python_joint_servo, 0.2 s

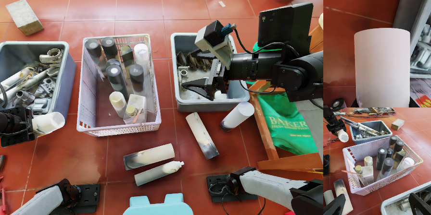R joints 16 80 98 -61 -43 -35, 288 -106 382, 33 81 -49, 93 -35 5, 95. L joints 19 71 70 -78 -1 -84, 214 387 187, 18 8 -98, 96 22 19, 48. Camera 45 -1 717, 39 -6 -92, -6 -100 4
right.servo_j([0.280, 1.389, 1.711, -1.058, -0.748, -0.616])
right.gripper.move(0.095)
left.servo_j([0.331, 1.238, 1.217, -1.356, -0.009, -1.468])
left.gripper.move(0.048)

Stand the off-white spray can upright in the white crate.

right.servo_j([0.326, 1.425, 1.745, -1.006, -0.823, -0.655])
left.servo_j([0.259, 1.232, 1.333, -1.437, 0.114, -1.539])
left.gripper.move(0.006)
